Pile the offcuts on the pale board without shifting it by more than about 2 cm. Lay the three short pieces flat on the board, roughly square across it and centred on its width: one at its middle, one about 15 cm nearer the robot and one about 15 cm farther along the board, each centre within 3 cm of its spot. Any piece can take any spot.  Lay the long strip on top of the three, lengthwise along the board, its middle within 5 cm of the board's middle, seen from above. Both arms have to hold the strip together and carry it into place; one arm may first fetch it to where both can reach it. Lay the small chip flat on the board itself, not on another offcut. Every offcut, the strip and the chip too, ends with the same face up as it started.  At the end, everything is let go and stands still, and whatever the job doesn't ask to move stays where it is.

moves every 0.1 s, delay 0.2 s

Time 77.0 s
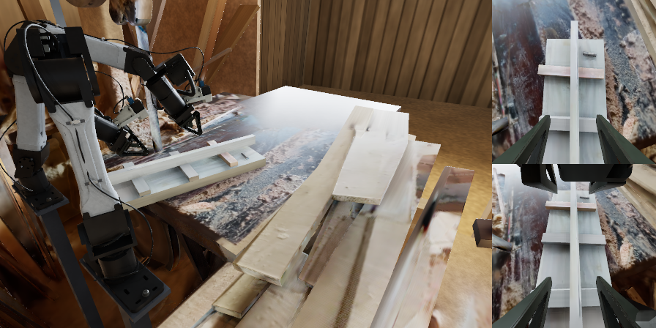C529 R428591436563567540554499416065 L462586459544585529556500417065

hold
hold
hold
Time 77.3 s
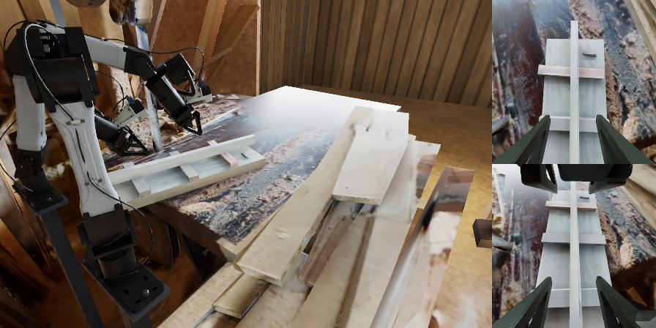C529 R428591436563567540554499416065 L462586459544585529556500417065

done
